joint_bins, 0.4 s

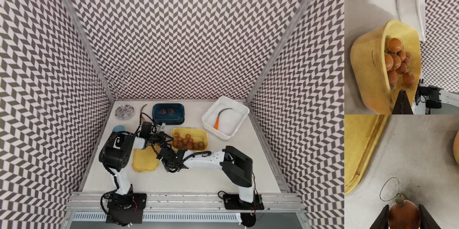R joints 68 114 76 -33 14 35, 200 84 28, 33 21 -92, 51 -86 -1, 36. L joints -13 107 43 24 61 -41, 336 74 77, 16 -94 -31, -17 -34 92, 0. Camera -111 64 882, 63 1 -78, 1 -100 0

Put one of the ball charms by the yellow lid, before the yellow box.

128 128 128 128 128 128 82 128 128 128 127 128 128 0
